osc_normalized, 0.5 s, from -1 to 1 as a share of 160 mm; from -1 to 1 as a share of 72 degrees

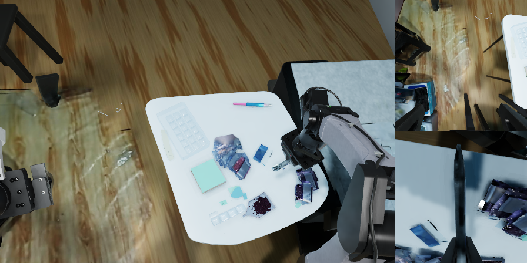R 300 -313 53, 4 2 -100, -96 -27 -4, 11. L 276 280 324, 48 1 -88, 1 -100 0, 92. Camera 69 11 816, 44 -10 -89, -22 -98 0

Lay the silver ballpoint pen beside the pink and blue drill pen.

[0.433, 0.115, 0.054, 0.000, -0.002, -0.182, 0.84, 0.000, 0.000, 0.000, 0.000, 0.000, 0.000, -1.00]
